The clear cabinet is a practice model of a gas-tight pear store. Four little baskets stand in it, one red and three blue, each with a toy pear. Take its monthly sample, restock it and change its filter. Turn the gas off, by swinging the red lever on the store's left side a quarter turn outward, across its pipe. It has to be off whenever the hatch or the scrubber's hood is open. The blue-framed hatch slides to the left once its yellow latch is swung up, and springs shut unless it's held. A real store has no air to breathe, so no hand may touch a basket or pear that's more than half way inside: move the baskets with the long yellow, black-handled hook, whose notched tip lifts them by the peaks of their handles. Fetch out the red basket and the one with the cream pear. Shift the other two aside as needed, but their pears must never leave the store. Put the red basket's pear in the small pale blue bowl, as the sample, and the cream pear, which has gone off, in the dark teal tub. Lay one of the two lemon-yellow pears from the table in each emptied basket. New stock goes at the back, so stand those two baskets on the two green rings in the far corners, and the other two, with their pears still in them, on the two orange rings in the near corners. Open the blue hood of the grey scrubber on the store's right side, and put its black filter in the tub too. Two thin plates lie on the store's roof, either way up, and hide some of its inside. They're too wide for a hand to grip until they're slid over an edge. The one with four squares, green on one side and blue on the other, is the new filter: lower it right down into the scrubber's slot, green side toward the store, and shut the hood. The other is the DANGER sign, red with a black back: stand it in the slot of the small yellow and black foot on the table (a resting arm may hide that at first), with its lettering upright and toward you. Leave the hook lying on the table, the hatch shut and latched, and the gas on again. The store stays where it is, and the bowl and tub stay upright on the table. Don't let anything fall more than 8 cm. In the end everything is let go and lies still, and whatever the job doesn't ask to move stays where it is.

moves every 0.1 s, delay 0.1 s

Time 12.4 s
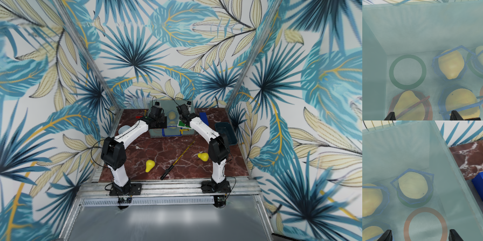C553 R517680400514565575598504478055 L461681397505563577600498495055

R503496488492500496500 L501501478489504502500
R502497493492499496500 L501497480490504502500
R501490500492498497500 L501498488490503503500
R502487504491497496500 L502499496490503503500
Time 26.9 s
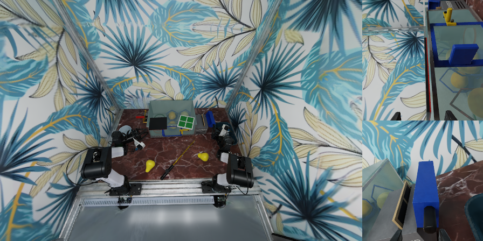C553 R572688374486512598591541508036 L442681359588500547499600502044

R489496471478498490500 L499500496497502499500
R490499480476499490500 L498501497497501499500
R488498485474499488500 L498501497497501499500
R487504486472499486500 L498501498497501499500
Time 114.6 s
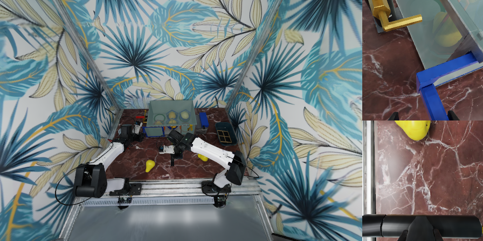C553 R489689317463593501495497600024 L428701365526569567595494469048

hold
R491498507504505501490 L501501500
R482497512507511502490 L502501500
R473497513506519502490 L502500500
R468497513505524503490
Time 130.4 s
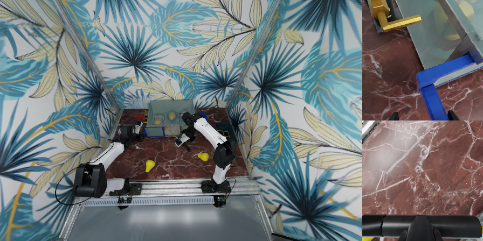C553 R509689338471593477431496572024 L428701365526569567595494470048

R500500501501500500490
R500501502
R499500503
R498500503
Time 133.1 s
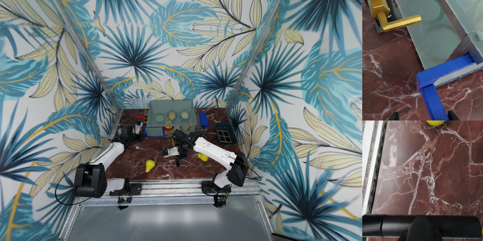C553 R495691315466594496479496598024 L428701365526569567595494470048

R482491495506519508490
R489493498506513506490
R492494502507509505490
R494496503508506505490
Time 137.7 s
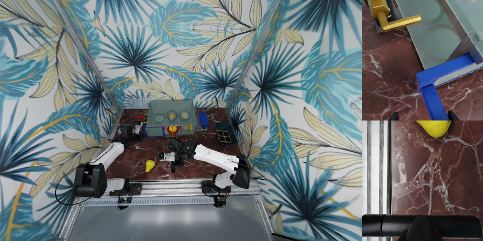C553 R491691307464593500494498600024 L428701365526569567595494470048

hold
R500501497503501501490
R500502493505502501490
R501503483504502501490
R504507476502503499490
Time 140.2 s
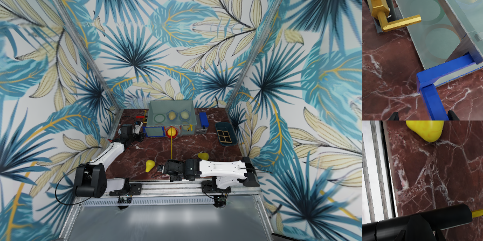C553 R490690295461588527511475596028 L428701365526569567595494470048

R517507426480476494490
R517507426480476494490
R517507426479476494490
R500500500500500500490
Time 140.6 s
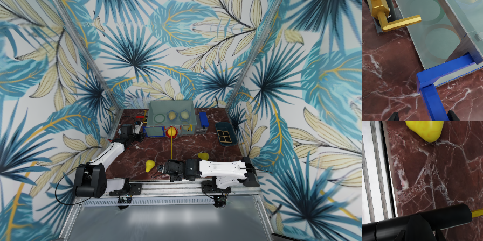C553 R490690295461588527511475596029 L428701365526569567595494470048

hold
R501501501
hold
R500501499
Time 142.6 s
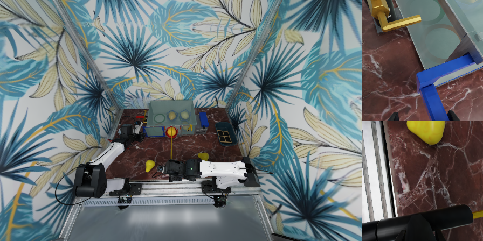C553 R489692295459587526511476596028 L428701365526569567595494469048

R504510501
R505509501
R505509502
R505510502
R505510502
R505510501
R505510501
R505509501
R505509502
R505509502
R504508502
R503507501498500498490
R503506501497499498490
R502505501496499499490
R501503501495499499490
R500501501496499499490
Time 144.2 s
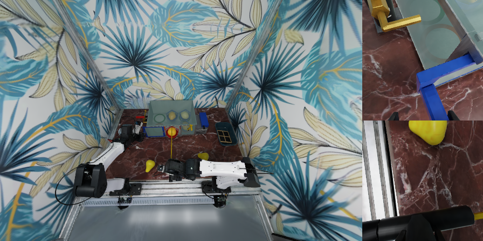C553 R489692295458588523511479597027 L428701365526569567595494469048

hold
R501501502
R502503503
R502503503
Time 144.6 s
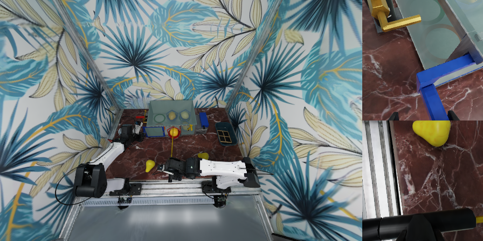C553 R488691294457588520510483598026 L428701365526569567595494469048

R502503504
R502503504
R502503504
R502503505
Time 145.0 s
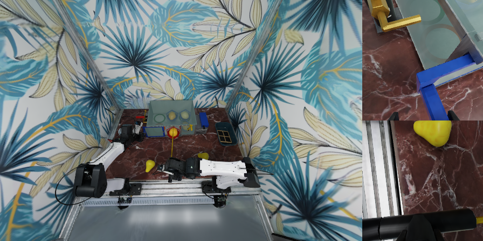C553 R488691294457588520510483598026 L428701365526569567595494469048

R502503505
R502503505
R502503505
R502503505
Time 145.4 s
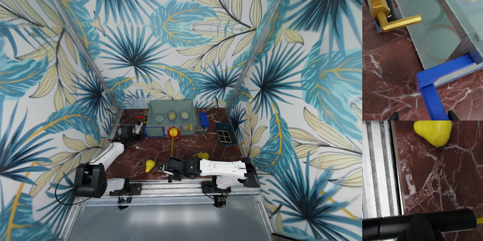C553 R488692294457588520510483598026 L428701365526569567595494469048

R502503504
R501502503
R501502502
R500502502
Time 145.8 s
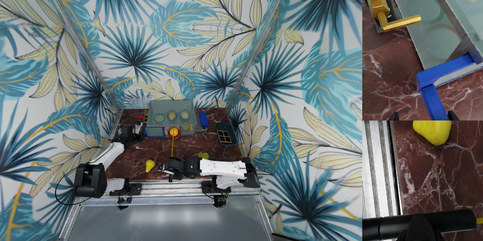C553 R489692294458589520510483598026 L428701365526569567595494469048

R500502502
R500502502
R500502502
R500502502
R500502502
R500501502
R500500502
hold
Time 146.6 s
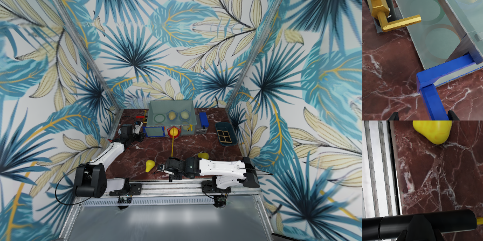C553 R489692294459589520509482598025 L428701365526569567595494469048

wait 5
R500500501499499500490
R500500500498498499490
R500500499497497499490
R500502496496496498490
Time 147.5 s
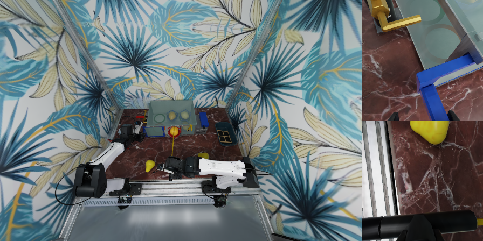C553 R489692296459589520509482598025 L428701365526569567595494469048

R500503494495495498490
R500503492494494498490
R500503492494494498490
R500503491493494498490
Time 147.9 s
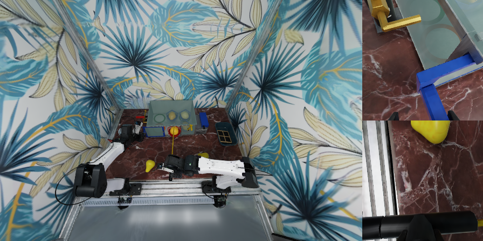C553 R489692296460590519507483598025 L428701365526569567595494469048

R500504491492494498490
R501504490492494497490
R501504490492494497490
R501504489492494497490
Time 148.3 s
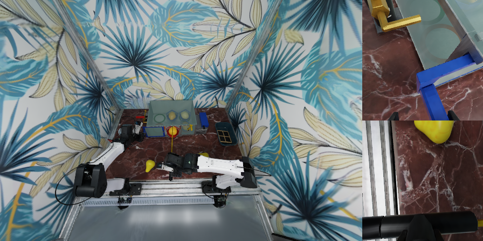C553 R488691297461591515503485599025 L428701365526569567595494469048

R501504490492495498490
R501504490493496499490
R501504490494496499490
R501503490495497499490
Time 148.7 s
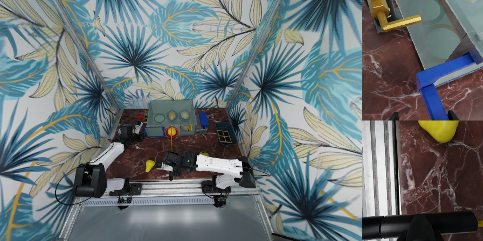C553 R488691297463592512501487599025 L428701365526569567595494469048

R501503490495497500490
R501503491495498500490
R500503491495498500490
R500503491495498500490
R500503491495498500490
R500503491495498500490
R500503491495498500490
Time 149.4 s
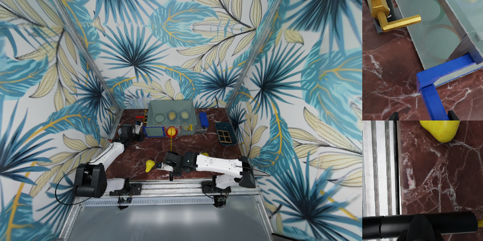C553 R488692296463592511500488599025 L428701365526569567595494469048

R501503492495498500490
R501503494496499499490
R502503496
R501503497
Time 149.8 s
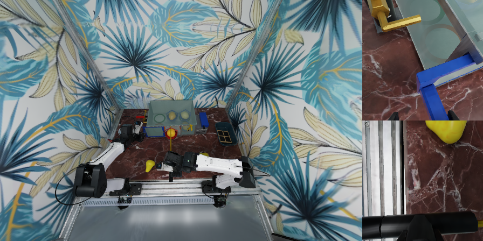C553 R488692295462592508498491600025 L428701365526569567595494469048

R501502498
R501502499
R501502499
R501502499
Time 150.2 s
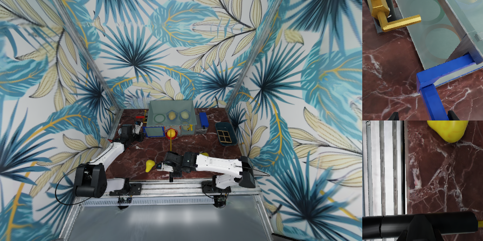C553 R488692294463593507498492600025 L428701365526569567595494469048

R501502499
R501501499
R501502499
R501501499
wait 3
R506501498502502500490
R511501498504503500490
R513501497504504500490
R513499496504504500490
R510498494503503500490
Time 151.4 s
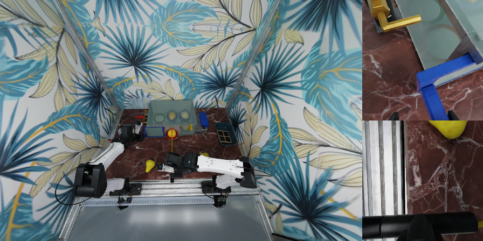C553 R490692294463593509499490600025 L428701365526569567595494469048

R509499492503503500490
R509501489503503500490
R509501487503503500490
R509501484503503500490
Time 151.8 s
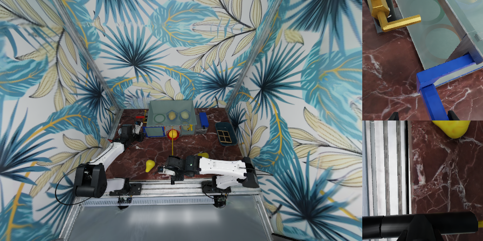C553 R491692290463592510499489599025 L428701365526569567595494469048

R509500483503504500490
R509500479503505500490
R509500476503505500490
R510501475503503501490
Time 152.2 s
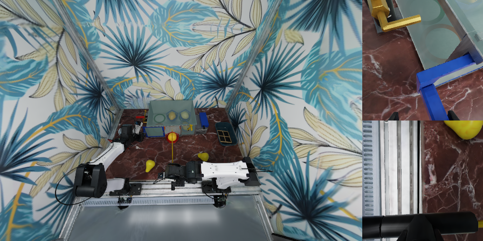C553 R492691282462592510498489599025 L428701365526569567595494469048

R510500476503501501490
R510501482501494500490
R509501487500487500490
R506501496501484500490
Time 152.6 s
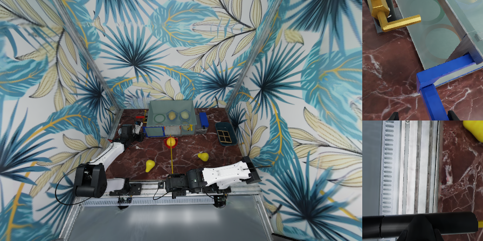C553 R493691273461592507492489599025 L428701365526569567595494469048

R505501501501481501490
R503500507502480502490
R502500509503479502490
R499500507502479502490
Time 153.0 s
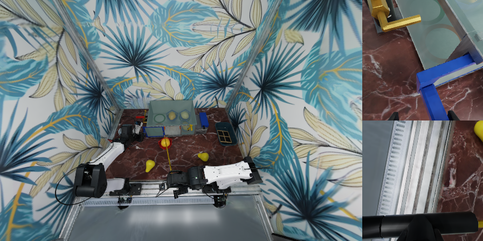C553 R494691274461592501477490597025 L428701365526569567595494469048

R497501505502481501490
R496502505502483500490
R496502502501487500490
R496503501501491501490
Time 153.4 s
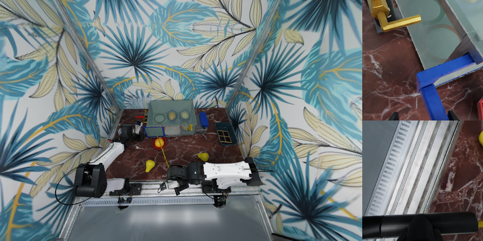C553 R494691277462593496462489592025 L428701365526569567595494469048

R496502500501495502490
R496503501500497502490
R496504502
R496504502
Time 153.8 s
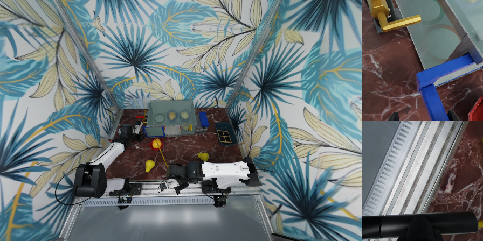C553 R494692277463593495458488590025 L428701365526569567595494469048

R497504500
R497504499
R498504499
R498504499
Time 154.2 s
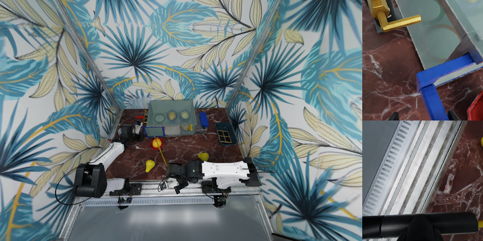C553 R493692278463593495458488590025 L428701365526569567595494469048

R498504499
R498504499
R498504499
R498503499
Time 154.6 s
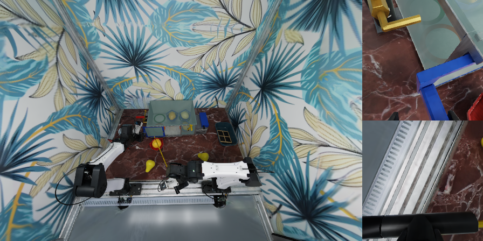C553 R493693277462592494458488590025 L428701365526569567595494469048

R499502499
hold
hold
hold
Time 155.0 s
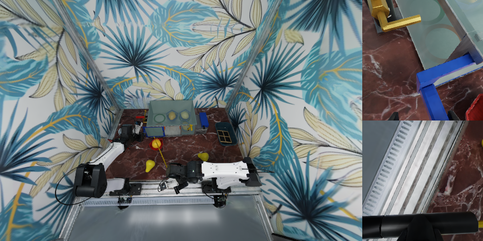C553 R493693277462592494457488590025 L428701365526569567595494469048

hold
R499506499
R497511499499499501490
R498515500
R497514500498500500490
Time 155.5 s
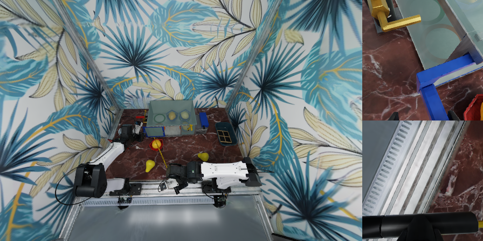C553 R493696277462592494457488589025 L428701365526569567595494469048

R496510501
R496508501
R498507501
R499508501499500500490
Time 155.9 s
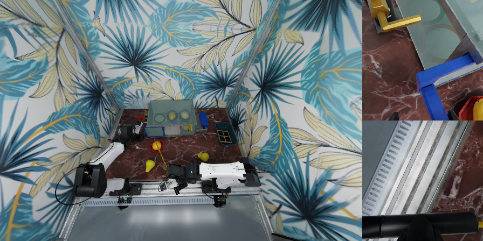C553 R493700277463592492457490590024 L428701365526569567595494469048

R500508501
R501508501
R502507500
R502505500
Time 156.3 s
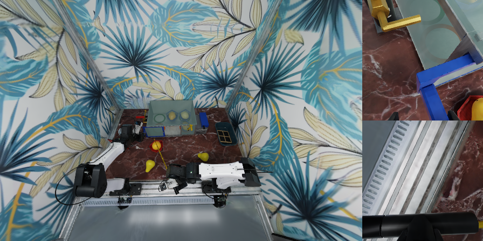C553 R492701278461592493456489589024 L428701365526569567595494469048

R502504499498501498490
R503503499498501498490
R503503499498501497490
R503503499498501497490
R503503498498501498490
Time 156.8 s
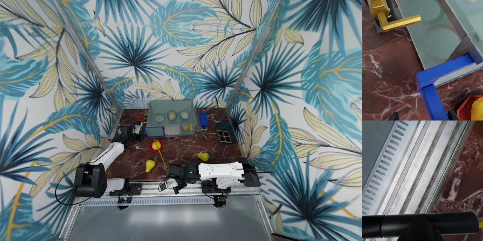C553 R492702278461592493456489589024 L428701365526569567595494469048

R503502499498501498490
R503502498
R504502498498501498490
R504502498498501498490
R504502499498501498490
R504502499498501498490
R505501498496500496490
R505500497494500495490
R504502498494500496490
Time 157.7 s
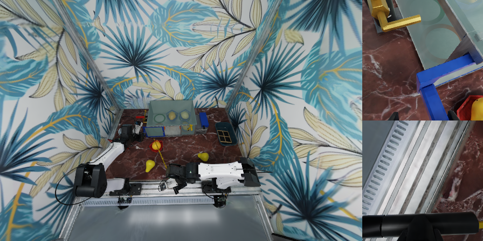C553 R492702278462592492456489589024 L428701365526569567595494469048

R502502499495499497490
R500502499496499499490
R500501498496499499490
R500500497496500499490
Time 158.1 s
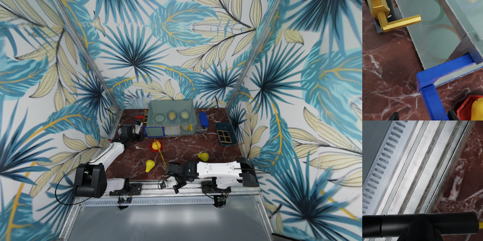C553 R492703279463592491456492589024 L428701365526569567595494469048

R501501496496500498490
R502501496497500498490
R502500496497500498490
R502499496497500498490
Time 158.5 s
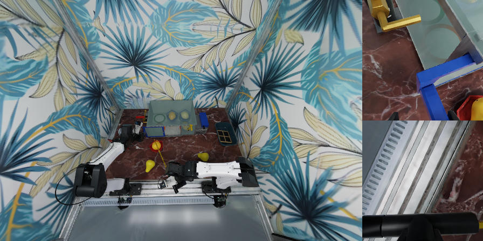C553 R491704279463592490456492589024 L428701365526569567595494469048

R502499496497500498490
R502499496497500498490
R502499496497500498490
R502499496497500498490
R502499496497500498490
R502498497
R502498498
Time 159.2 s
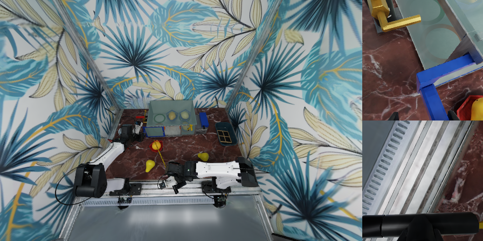C553 R491704278464592488455494589024 L428701365526569567595494469048

R502499499
R502499500
R502499500
R502499500
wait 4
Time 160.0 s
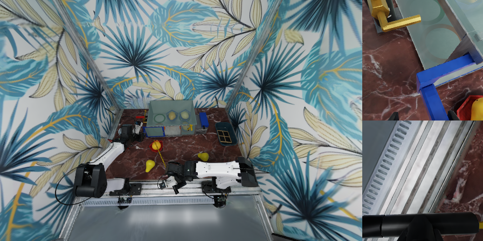C553 R492704278464593488455495589024 L428701365526569567595494469048

hold
hold
hold
hold
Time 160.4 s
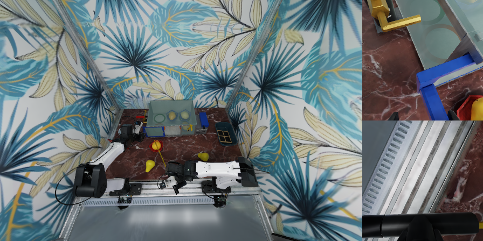C553 R492703278465593487455495589024 L428701365526569567595494469048

R509498490502503501490
R519496481504505501490
R520496475504509502490
R518499475502513503490
R503501489502521502490
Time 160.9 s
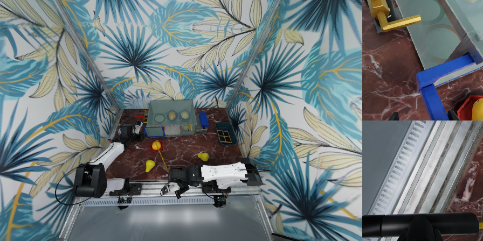C553 R495701271462592489457493590024 L428701365526569567595494469048

R491501499501527501490
R485499509502531501490
R483496513502532502490
R485494520503532503490
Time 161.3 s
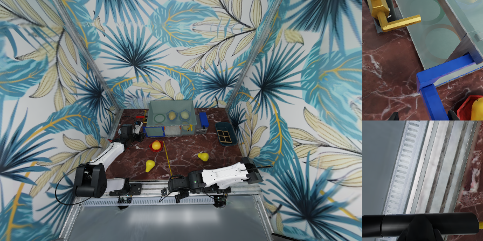C553 R495701268462593496476494597024 L428701365526569567595494469048

R489495525503532502490
R492497531504531501490
R495498534504530499490
R495498540504530499490
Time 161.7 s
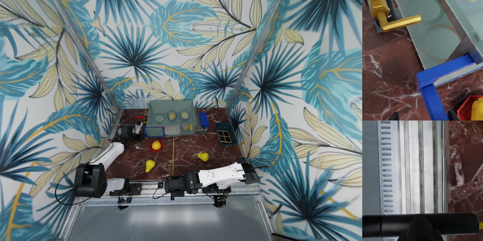C553 R492700273462592507504494600024 L428701365526569567595494469048

R494497542504530500490
R494496546505529500490
R495496549505529500490
R494497551505527502490
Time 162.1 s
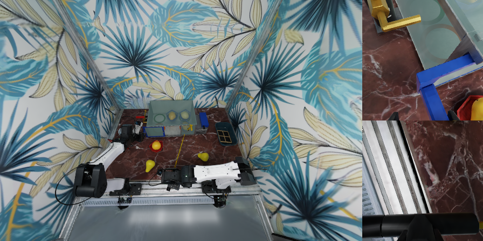C553 R489699285467593517532494594024 L428701365526569567595494469048

R493498552505525503490
R494499543506520503490
R495513532506514503490
R498526522505509502490
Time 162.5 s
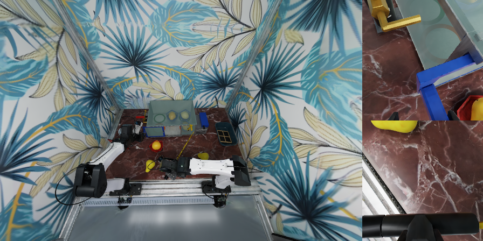C553 R487699299471593525554494584024 L428701365526569567595494469048

R501535516505506500490
R503541511504504499490
R500537509504503500490
R497531507504502502490
